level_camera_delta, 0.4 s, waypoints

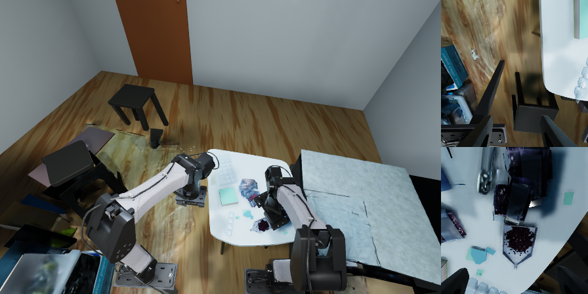R 212 801 330, 1 100 3, 45 2 -89, 92. L -84 740 348, -1 100 -1, 99 1 -11, 54. Camera 881, 2 76 65, 100 -3 0

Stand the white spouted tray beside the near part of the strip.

R495514494496509502500 L492491493500503500501
